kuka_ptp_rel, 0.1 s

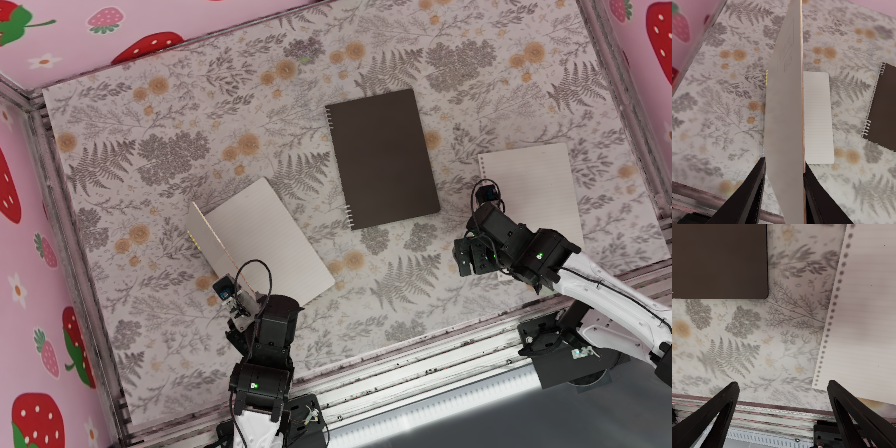R joints 35 70 47 -53 -1 40, 195 -170 90, 18 16 -97, -9 -98 -18, 92. L joints -28 54 48 -55 -22 -41, 225 255 162, 57 11 -82, 29 -95 7, 35. Camera 178 118 1422, 11 -4 -99, -31 -95 0

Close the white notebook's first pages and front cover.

R: PTP_REL {A1 1.12, A2 1.67, A3 1.74, A4 0.64, A5 -0.66, A6 0.75}
R: GRIP(91.0)
L: PTP_REL {A1 0.73, A2 -0.53, A3 -0.19, A4 0.36, A5 0.93, A6 0.27}
L: GRIP(34.8)
